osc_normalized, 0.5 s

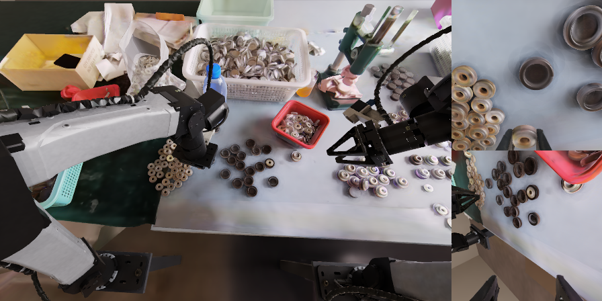R 264 -242 151, -1 71 -71, 0 -71 -71, 52. L 274 96 52, 1 0 -100, -28 -96 0, 21. Camera 55 2 550, 47 4 -88, 4 -100 -2

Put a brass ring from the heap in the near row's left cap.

[0.000, 0.000, 0.000, 0.000, 0.000, 0.000, -0.11, -0.017, -0.225, -0.014, 0.004, 0.006, 0.005, 0.69]
